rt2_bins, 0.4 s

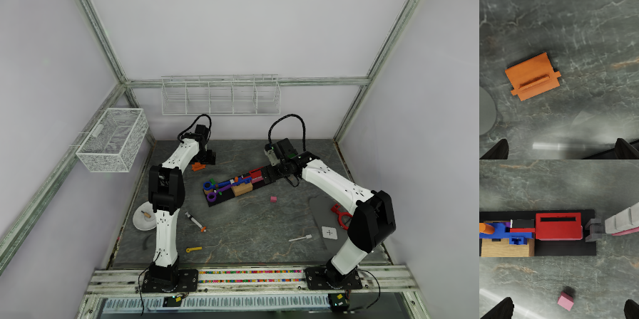R 384 -103 177, 48 19 -86, 39 -92 1, 92. L 505 226 99, 32 5 -95, 0 -100 -5, 89. Camera -114 58 871, 64 -2 -77, -2 -100 1

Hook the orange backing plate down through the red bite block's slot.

0 128 128 128 128 128 128 0 143 143 117 124 120 163 8
